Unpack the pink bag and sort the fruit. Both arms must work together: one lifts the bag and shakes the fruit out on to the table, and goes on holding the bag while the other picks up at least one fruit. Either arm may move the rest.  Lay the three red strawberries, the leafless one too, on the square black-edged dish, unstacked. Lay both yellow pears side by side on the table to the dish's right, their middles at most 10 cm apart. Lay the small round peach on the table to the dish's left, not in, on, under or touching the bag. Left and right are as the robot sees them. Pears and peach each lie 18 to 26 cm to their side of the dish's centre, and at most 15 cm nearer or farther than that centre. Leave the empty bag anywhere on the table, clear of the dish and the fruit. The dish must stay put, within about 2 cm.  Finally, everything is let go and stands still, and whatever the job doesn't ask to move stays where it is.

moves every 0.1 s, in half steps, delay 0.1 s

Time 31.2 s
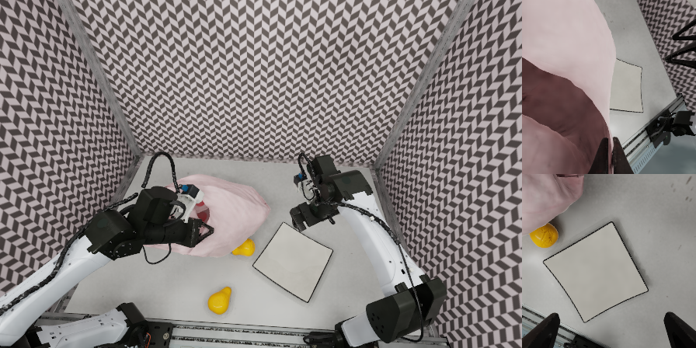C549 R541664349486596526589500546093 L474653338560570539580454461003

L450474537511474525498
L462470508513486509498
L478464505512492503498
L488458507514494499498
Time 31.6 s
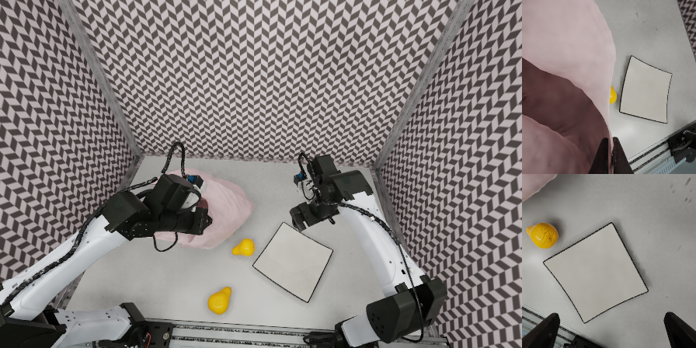C549 R541664350486595526589500546093 L468655341547578543588464469003

L492456508514496497498
L496460506514498495498
L498474504508500496498
L500490502
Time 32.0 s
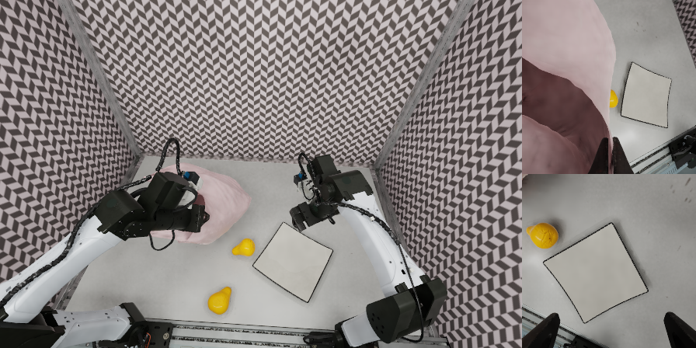C549 R541664350486595526589500546093 L467650342547575548588465469003

L504498502
L504502502
L504502502
L504502502
L504502502
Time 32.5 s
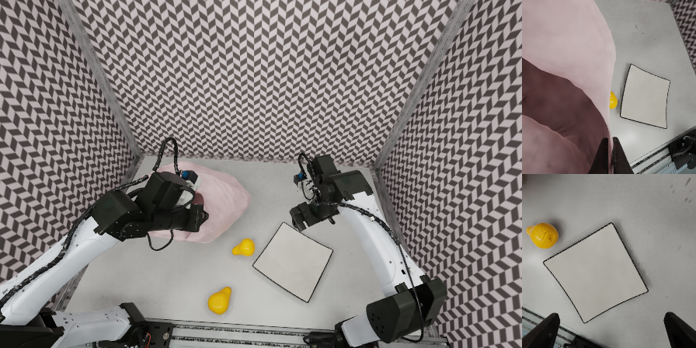C549 R541664350486595526589500546093 L467650342547574548588465468003

L504502502
hold
hold
hold
hold
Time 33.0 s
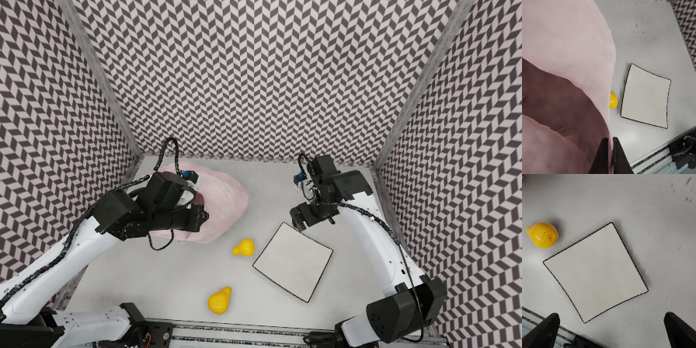C549 R541665349486596526589500546093 L467650343547574548588465468003

hold
L515502523502506500498
L531504544500514500498
R475510485494512500500 L554508575500524498498
R450522469488522501500 L571510592502534498498
R413540445478538499500 L584508601502544496498
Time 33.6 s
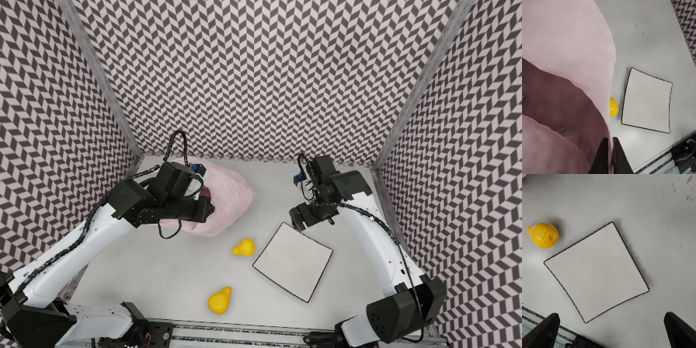C549 R539665348486596525589501545093 L471652351548576545587466465003

R396552430470554500500 L592506603504550494498
R385564421462570498500 L594502603504552492498
R385576419456580495500 L592504599504552494498
R383580417453586493500 L585506587502550494498
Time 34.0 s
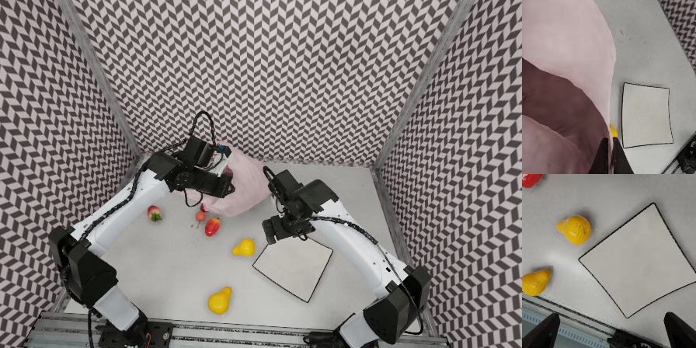C549 R519671337487598514595508530093 L485654372557575535578465448003

R381574415455590493500 L574512572498548496498
R375562415458590496500 L559518551494544500498
R369554415460588498500 L548522535494538498498
R411536445472568500500 L524524501490526501498
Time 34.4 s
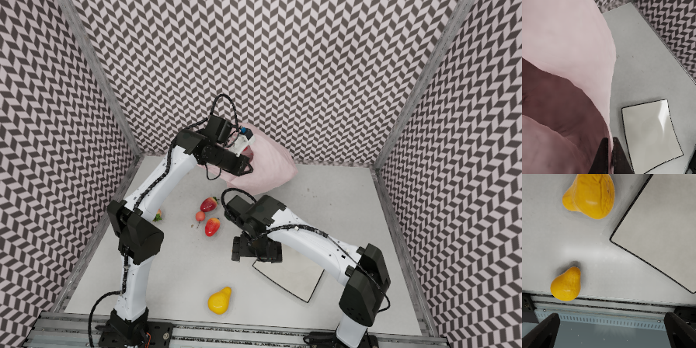C549 R496685320493600494599507489093 L500654393566570527563467430003

R452518473482548499500 L504528474484516503498
R486504493490530499500 L494520460482510505498
R498498504496518496500 L494508470486508503498
R500500504496512496500 L497504476488506501498
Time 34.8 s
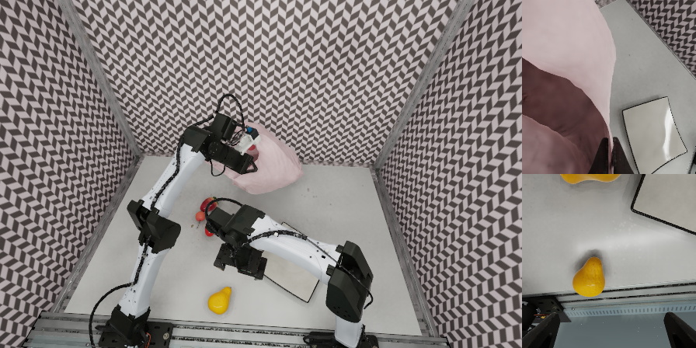C549 R490687316490599489596506474093 L501657393567571522560466428003

R500500506498508496500 L499504478490506501498
R502502504498506494500 L499512484490504501498
R506506500498502494500 L500518492492502502498
R506506498 L502514498
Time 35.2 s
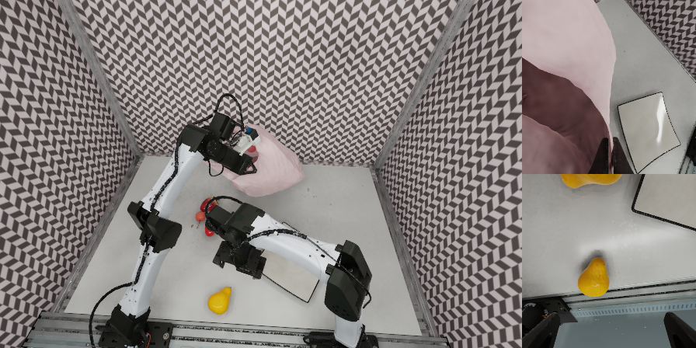C549 R489687317490599488595506469093 L500656389567572518558463427003

R506502498 L502508502
R504502500
hold
hold
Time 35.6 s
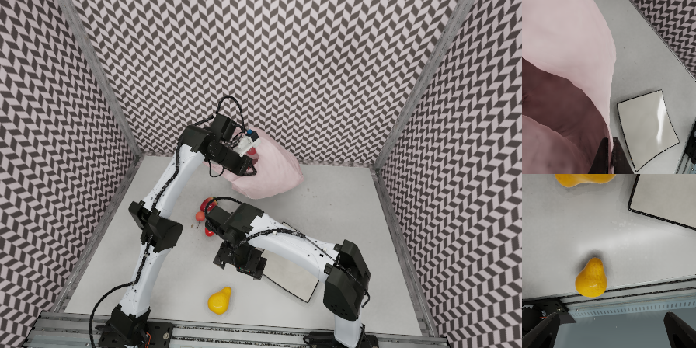C549 R490687317491599488595505469093 L500657389567572517558463428003

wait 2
R465516478492514500500 L502500504498500500498
R427532456482530501500 L502500502500500500498
R434528460482528501500
R450516467488520505500 L500494500
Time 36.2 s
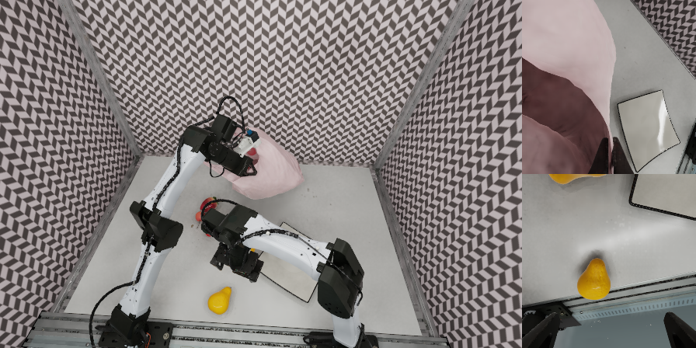C549 R484692313493598483592500461093 L501658390567573516559463428003

R477496483494512506500 L498490498
R486490495498508506500 L498492498
R490490495498504506500 L498496498
R490490495498502506500
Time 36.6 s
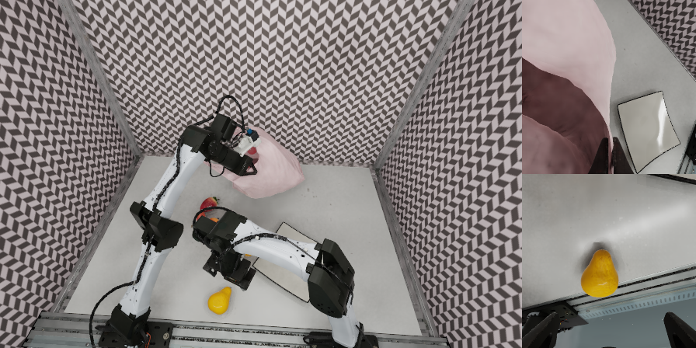C549 R482693312492598482591499458093 L501657390567572517558463428003

R492492496
R494492496
R496492498
R498494498
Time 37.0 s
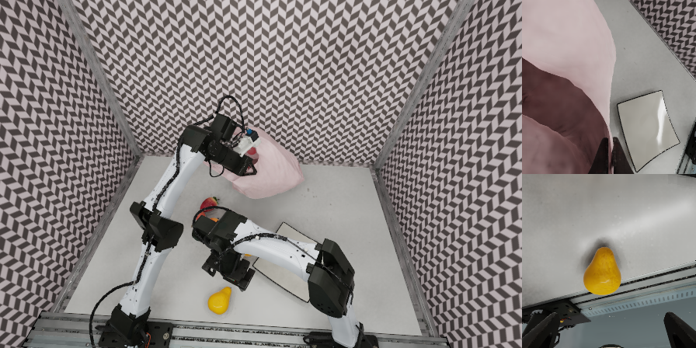C549 R481692311491598481590500457093 L500657390567572517558463428003

R500494500
R500494500
R500494500
R500494500
R502496500
hold
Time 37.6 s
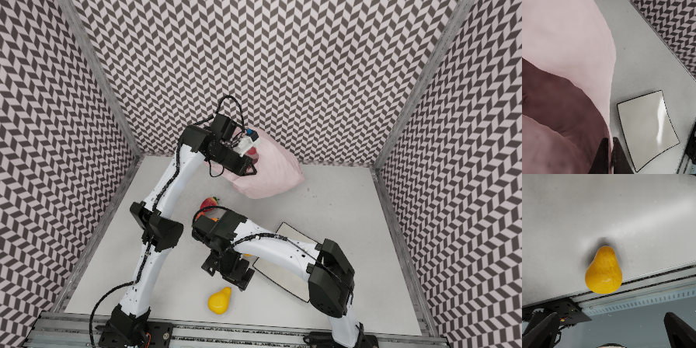C549 R481692312490598481590501457093 L500657390567572517558463428003

hold
hold
hold
hold
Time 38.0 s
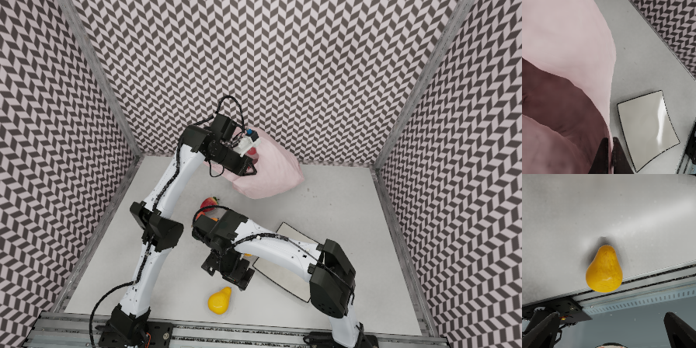C549 R481691312489598481590502457093 L500657390567572517558463428003

hold
R477512483494510500500 L502498502
R452524467488522499500 L500500500
R454524471488520501500
R463524480490514499500
R482526495494510496500
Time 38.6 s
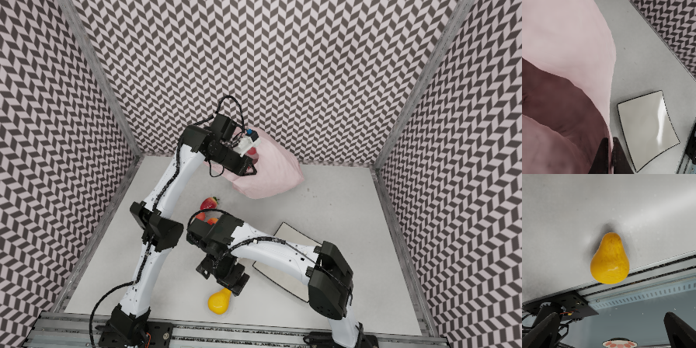C549 R476691307486597479587502451093 L500657390567572517558463428003

R490524501496506494500
R492524502496504494500
R492524502496504496500
R496522500496502496500
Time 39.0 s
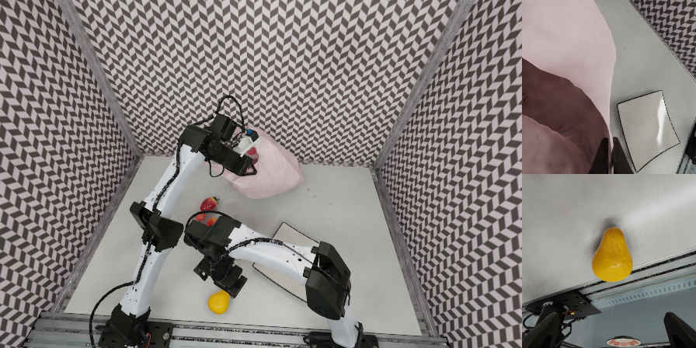C549 R475692307487597478586500449093 L500657390567572517558463428003

R498514500
R500506500
R502504500
hold
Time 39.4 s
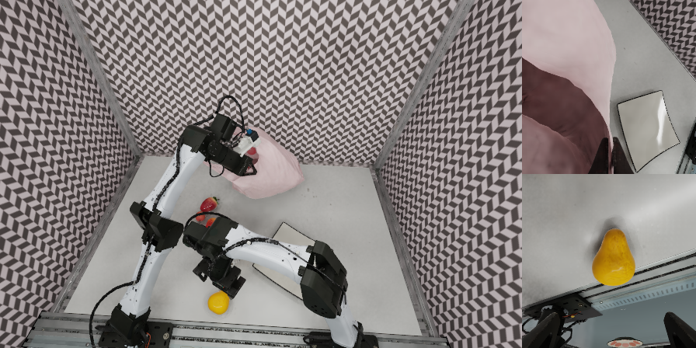C549 R474694307487597477586500449093 L500657390567572517558463428003

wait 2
R499530490
R495558480
R495584476
R487588477
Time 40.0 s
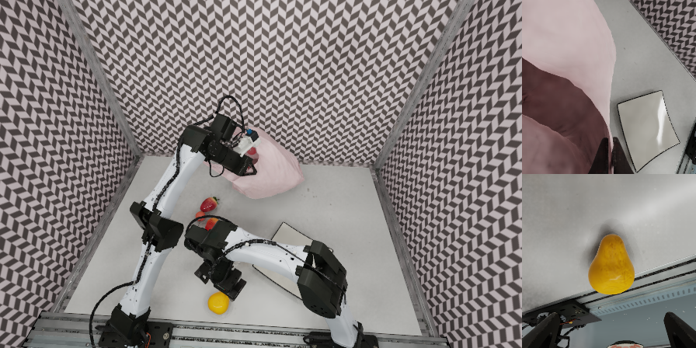C549 R476701306489597476586497448093 L500657390567572517558463428003

R481578485
R479570491504500506500
R482552495504500506500
R486538497
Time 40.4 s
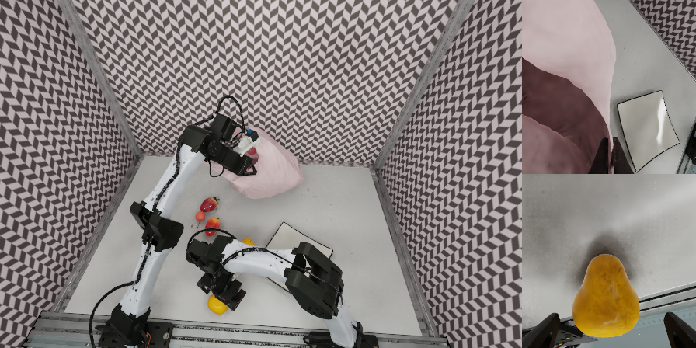C549 R475712304489597476586497448093 L500657390567572517558463428003

R490526497
R494520496
R498516494
R502512494
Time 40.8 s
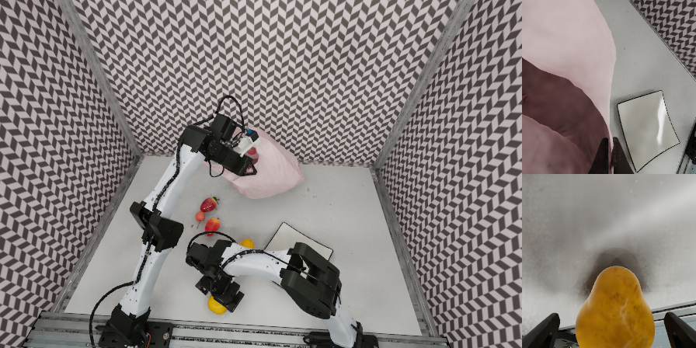C549 R472715304486597478585500448093 L500657390567572517558463428003

R504510494
R506508494
R506508494500500496460
R506508494500500496460
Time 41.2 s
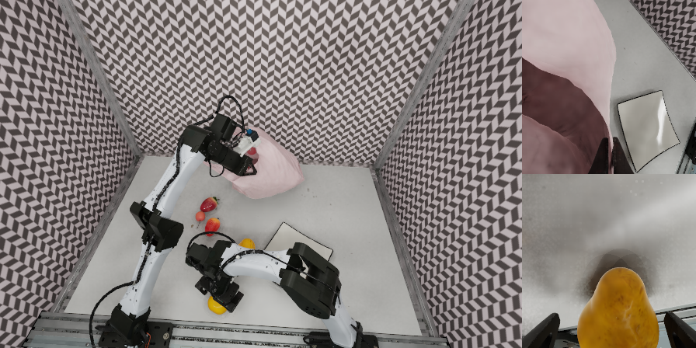C549 R472715304486596478585500448074 L500657390567572517558463428003

R506508494500500496460
R506506496500500498460
R506506496500500498460
R506504496500498498460
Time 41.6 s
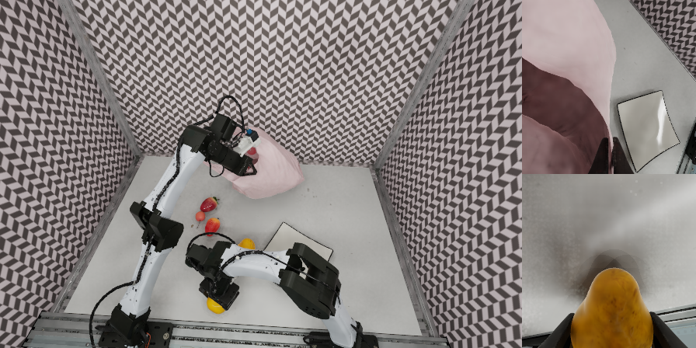C549 R472716304486596478585500448062 L500657390567572517558463428003

R506504496
R506504496
R506504496
R506504496
R506504496
R506504496
R506504496
R506504496
R506472498
R508440500
R527394508500504498490
R541352522500508500490
R589360543502522504490
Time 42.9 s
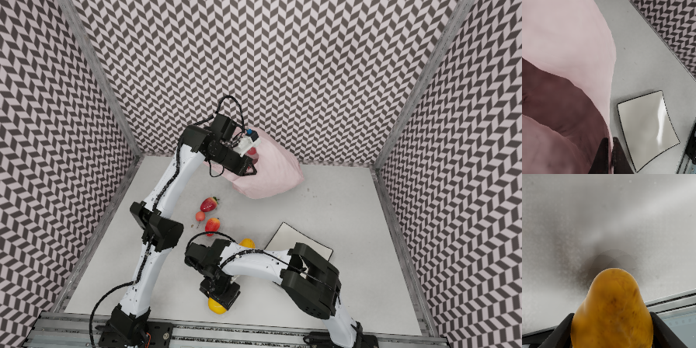C549 R475709303490597476585496448062 L500657390567572517558463428003

R636384560504534506490
R674432568502542502490
R680466564500544500490
R670480564502542502490
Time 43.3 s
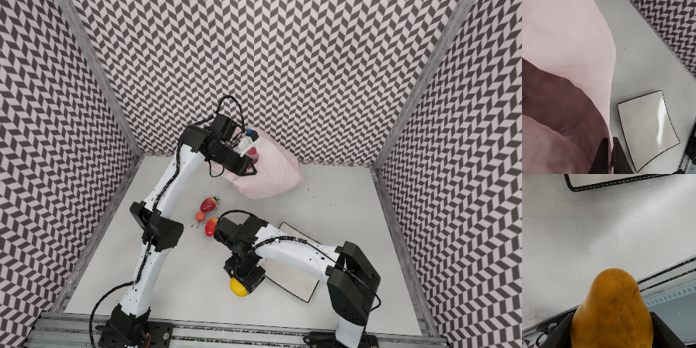C549 R498697313484597480570497429062 L500657390567572517558463428003

R664482565504540504490
R662480567506538506490
R662480565506538506490
R664482561506536504490
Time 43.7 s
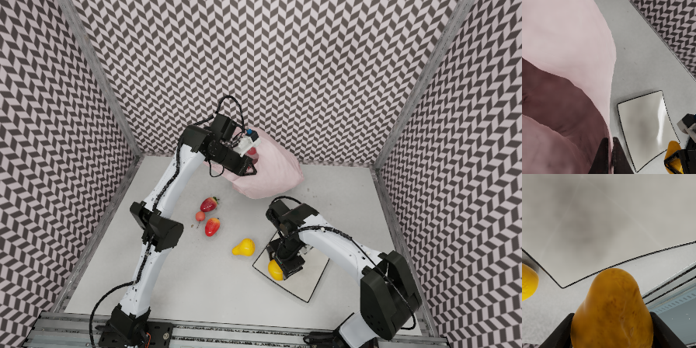C549 R526696325479597485547497412062 L500657390567572517558463428003

R664484557506534502490
R663484555506532502490
R663484555506530502490
R664484559506530500490
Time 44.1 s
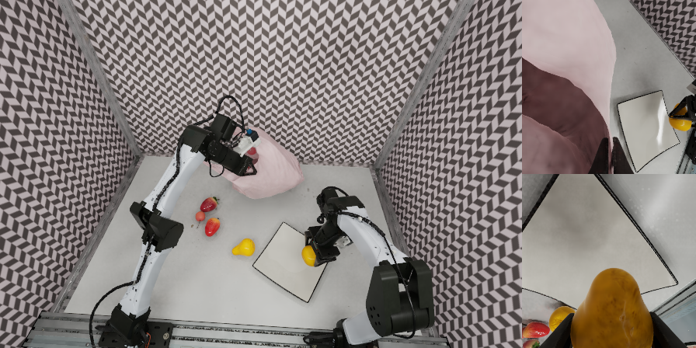C549 R554696335474596491521497402062 L500657390567572517558463428003

R664482567506530500490
R656494565506528498490
R650506561506528498490
R603540540504516498490
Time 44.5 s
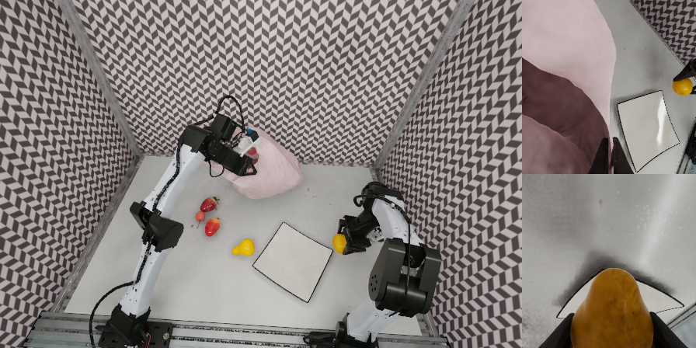C549 R577697345473596497501497400062 L500657390567572517558463428003

R564568528506508498490
R527574518508500496490
R511574513508498496490
R511550517510498495490
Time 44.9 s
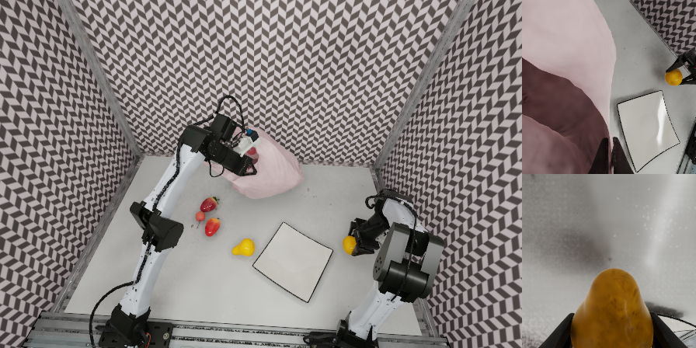C549 R586709347472596497493495400062 L500657390567572517558463428003

R513530519510498495490
R513512519510498495490
R511506513508498496490
R508502508506498498490
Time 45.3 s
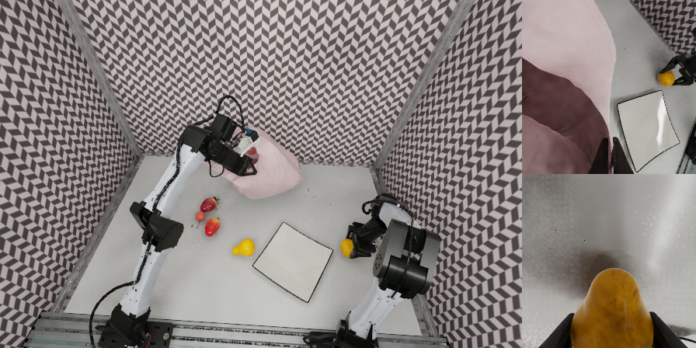C549 R586715348473596500493498400062 L500657390567572517558463428003

R508500506
R508498504
R506496504
R506496502502498498514
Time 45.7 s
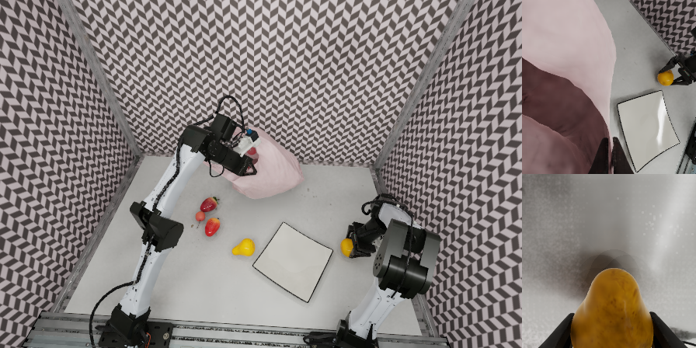C549 R587715349473596500493499400062 L500657390567572517558463428003

R506496502502498498511
R506496502502498498509
R504496502
R504496502
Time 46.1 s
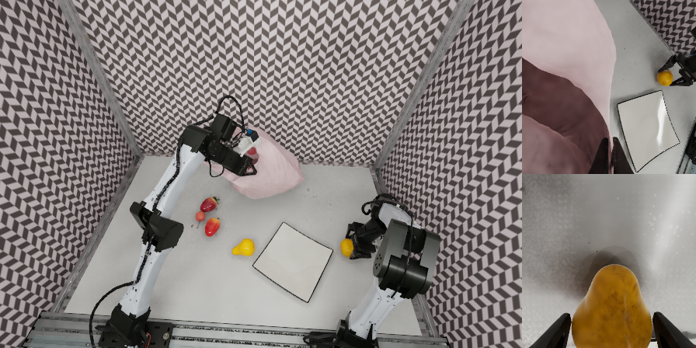C549 R587715349473596500494499400072 L500657390567572517558463428003

R504496502
R504496502
R502496502
R500496502
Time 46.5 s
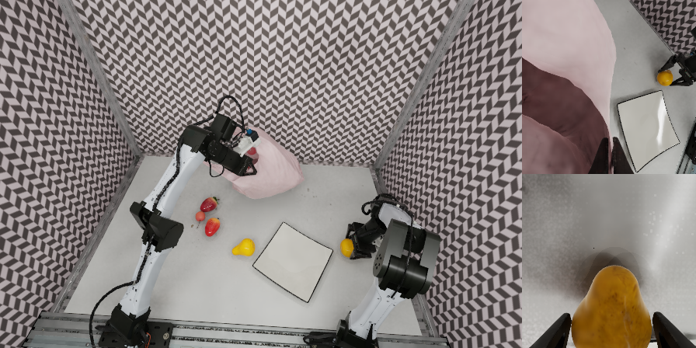C549 R587715349474596500495499400072 L500657390567572517558463428003

R500496502
R502496502
R502496502
R500496502
R500496502
R500496502
R500496502
R500496502
R500496502
R502496502
R502496502
R500496502
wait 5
R504468500
R508436500
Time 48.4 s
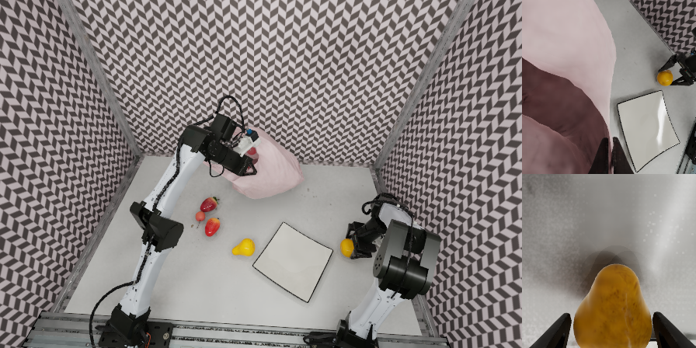C549 R587714349474597501495500400072 L500657390567572517558463428003

R483396491502492498500
R459374476502482494500
R399408452501468486500
R352450440503454480500
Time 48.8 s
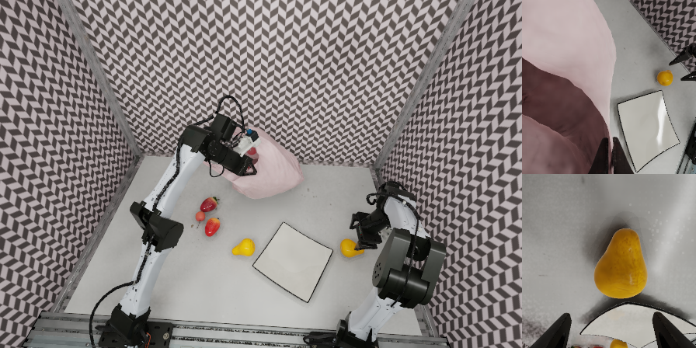C549 R583696350479598507502507400072 L500657390567572517558463428003

R328492434503448476500
R334514436502452474500
R347518451508456469505
R350516463514460467505
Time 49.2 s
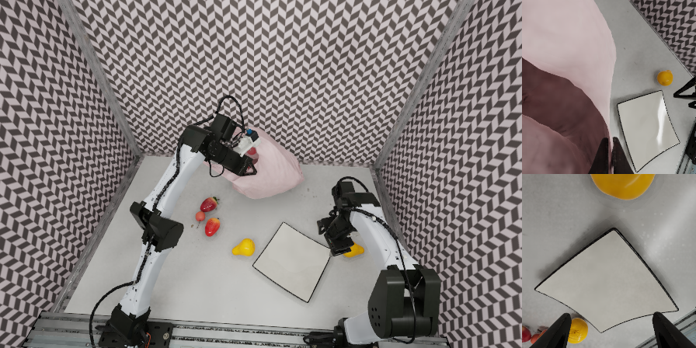C549 R552692339489599505538509408073 L500657390567572517558463428003

R350514469518460467500
R352512471520462467500
R352512475520464467500
R349508483522464465500
